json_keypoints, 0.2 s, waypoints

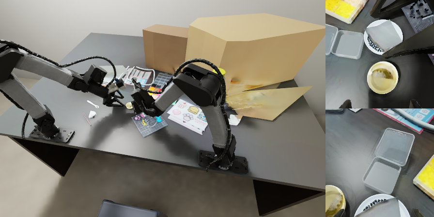R 256 31 29, 68 48 -55, 58 -81 0, 63. L 230 124 50, 23 -67 -70, -94 -34 1, 58. Camera -326 -203 672, 65 12 -75, 18 -98 0
{"right": {"points": [174.7, -26.8, 95.8, 232.2, 64.9, 29.3, 280.3, -2.7, 29.6]}, "left": {"points": [202.0, 204.2, 134.1, 193.4, 110.5, 50.2, 266.4, 136.8, 49.1]}}

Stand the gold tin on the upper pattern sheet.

{"right": {"points": [157.7, -64.6, 147.7, 218.2, 31.8, 91.5, 265.6, -35.8, 87.4]}, "left": {"points": [202.4, 204.0, 134.2, 193.5, 109.8, 50.5, 267.5, 136.5, 49.6]}}
